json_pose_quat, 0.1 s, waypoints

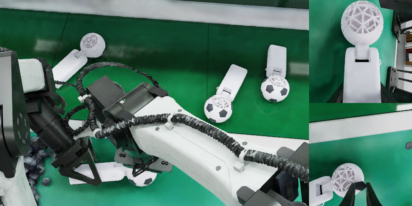R 231 23 81, 19 -11 -98, -13 -99 9, 17. L 202 138 40, -43 -65 -62, -68 -22 70, 44. Camera -20 -5 709, 52 5 -85, 10 -100 0
{"right": {"position": [0.231, 0.023, 0.081], "rotation": [0.052, 0.992, -0.059, 0.098], "gripper": 0.017}, "left": {"position": [0.202, 0.138, 0.040], "rotation": [0.432, 0.782, -0.449, -0.028], "gripper": 0.044}}

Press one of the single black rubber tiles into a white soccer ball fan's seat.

{"right": {"position": [0.201, 0.052, 0.099], "rotation": [0.078, 0.980, 0.003, 0.181], "gripper": 0.000}, "left": {"position": [0.202, 0.138, 0.041], "rotation": [0.432, 0.783, -0.447, -0.025], "gripper": 0.000}}
